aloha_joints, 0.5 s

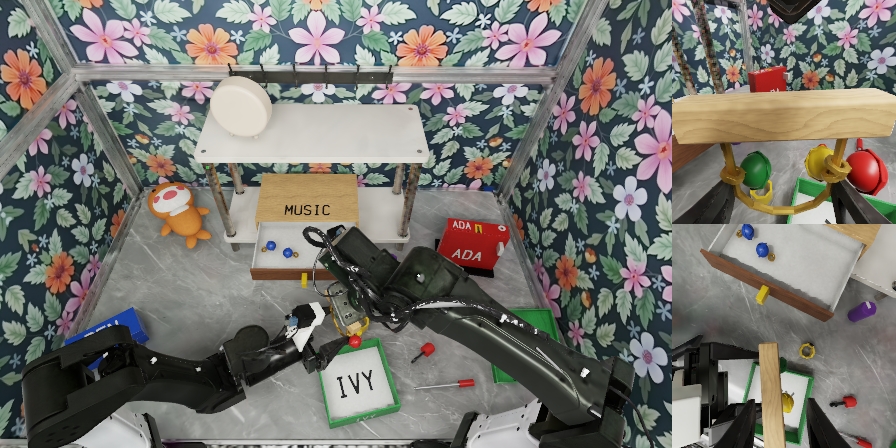R joints 55 78 88 -70 14 24, 218 -72 276, 48 25 -84, 46 -89 0, 37. L joints -58 90 23 63 1 0, 211 -51 170, 50 -87 -7, -87 -50 0, 68. Camera -130 -44 883, 64 -1 -76, 0 -100 1
[-1.020, 1.566, 0.402, 1.102, 0.020, -0.004, 0.72, 0.964, 1.360, 1.534, -1.221, 0.252, 0.418, 0.39]

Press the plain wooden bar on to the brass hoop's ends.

[-1.021, 1.568, 0.409, 1.169, 0.034, -0.010, 0.61, 0.976, 1.379, 1.507, -1.212, 0.223, 0.420, 0.40]
